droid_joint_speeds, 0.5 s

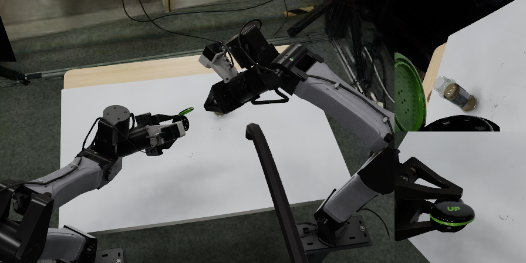R joints 41 82 91 -61 -14 14, 244 -35 275, 27 57 -77, 58 -74 -35, 13. L joints -33 69 30 23 30 49, 262 43 181, 43 -87 -26, -76 -18 -63, 37. Camera -343 84 1043, 56 -8 -83, -14 -99 1

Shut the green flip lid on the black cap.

[-0.01, 0.00, 0.00, 0.00, -0.01, 0.00, 0.87, 0.00, -0.01, 0.00, -0.02, -0.01, -0.01, 1.00]
